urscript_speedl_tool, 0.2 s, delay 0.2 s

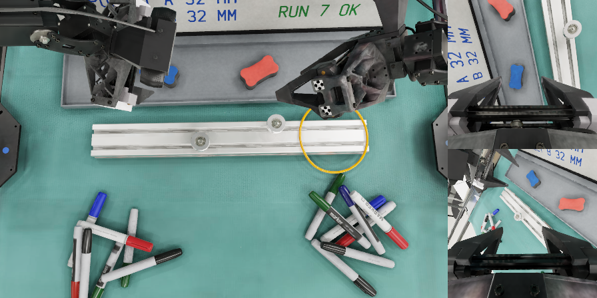R 95 462 181, -75 65 10, 57 56 60, 66. L -116 544 238, 39 91 12, -19 21 -96, 66. Camera 681, -1 98 20, 100 1 0

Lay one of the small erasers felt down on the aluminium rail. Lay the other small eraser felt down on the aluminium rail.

speedl(in_tool([0.019, 0.024, 0.058, -0.33, -0.13, 0.61]), a=5) # right
rq_move(0) # right
speedl(in_tool([-0.033, -0.024, 0.048, -0.16, -0.30, 0.07]), a=5) # left
rq_move(0) # left
